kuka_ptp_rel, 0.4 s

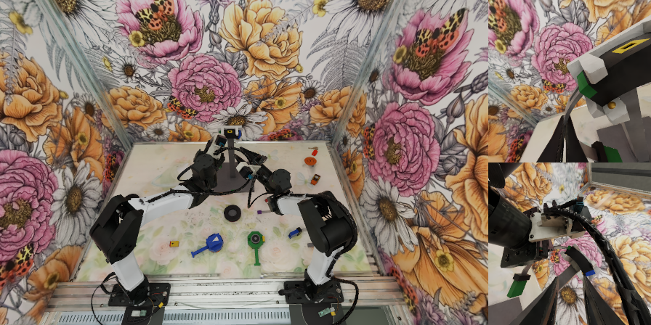R joints 24 102 47 76 -24 -40, 403 -50 293, 61 72 34, 32 -61 72, 35. L joints -39 103 68 35 -44 31, 463 69 285, 100 8 1, 7 -86 -51, 5. Camera -140 -58 887, 64 -1 -77, -1 -100 0

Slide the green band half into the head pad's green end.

L: PTP_REL {A1 -0.40, A2 0.15, A3 1.49, A4 -1.08, A5 -0.35, A6 4.16}
L: GRIP(0.0)
